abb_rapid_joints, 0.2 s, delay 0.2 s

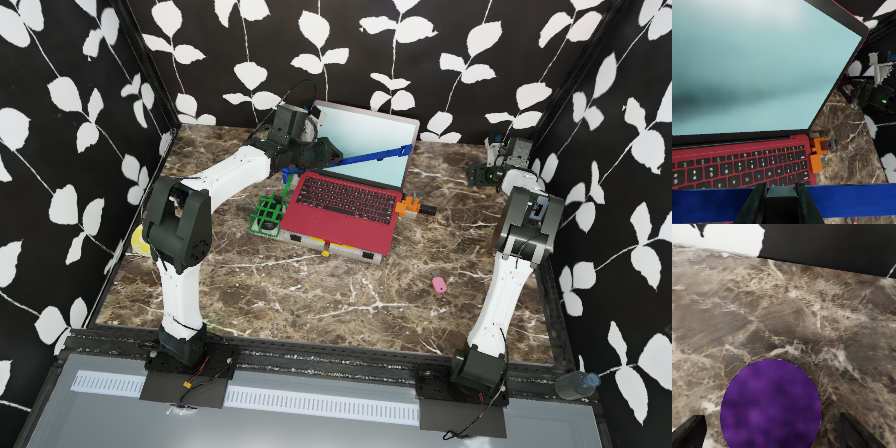R joints -14 142 109 -15 -16 -16, 616 -416 32, 69 10 -71, 14 -99 -1, 80. L joints -23 114 93 -16 23 -30, 484 21 197, 51 -66 -56, -28 -74 61, 16. Camera -175 -28 909, 54 4 -84, 9 -100 2
T_ROB_R: MoveAbsJ [-14.3,141.9,109.2,-14.8,-16.2,-16.1], vmax, fine, tool0;
T_ROB_R: g_MoveTo 79.7;
T_ROB_L: MoveAbsJ [-23.5,113.8,92.8,-16.2,23.1,-30.1], vmax, fine, tool0;
T_ROB_L: g_MoveTo 16.4;

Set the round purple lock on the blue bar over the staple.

T_ROB_R: MoveAbsJ [-13.4,144.9,112.3,-14.1,-15.1,-14.7], vmax, fine, tool0;
T_ROB_R: g_MoveTo 79.6;
T_ROB_L: MoveAbsJ [-24.0,113.5,93.4,-16.8,25.3,-30.5], vmax, fine, tool0;
T_ROB_L: g_MoveTo 0.0;
